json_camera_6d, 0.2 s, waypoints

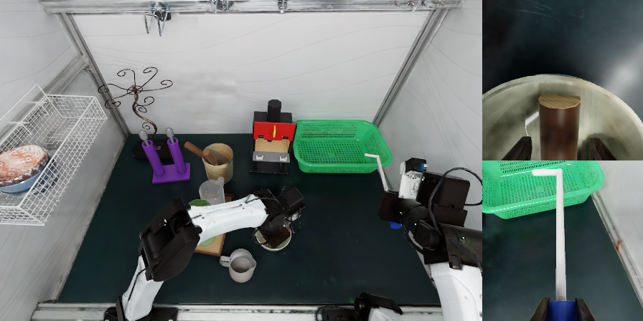R 384 100 606, 19 -12 97, 97 18 -17, 22. L 105 246 771, 17 55 82, 55 64 -54, 48. Camera 792, -1 -65 -76
{"right": {"position": [0.384, 0.100, 0.606], "rotation": [0.154, -0.976, -0.155, 0.969, 0.180, -0.168], "gripper": 0.022}, "left": {"position": [0.105, 0.246, 0.771], "rotation": [0.819, -0.540, 0.192, 0.549, 0.641, -0.537], "gripper": 0.048}}

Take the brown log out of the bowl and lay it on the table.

{"right": {"position": [0.384, 0.100, 0.606], "rotation": [0.154, -0.976, -0.154, 0.969, 0.180, -0.169], "gripper": 0.000}, "left": {"position": [0.105, 0.254, 0.780], "rotation": [0.822, -0.537, 0.189, 0.542, 0.636, -0.549], "gripper": 0.047}}
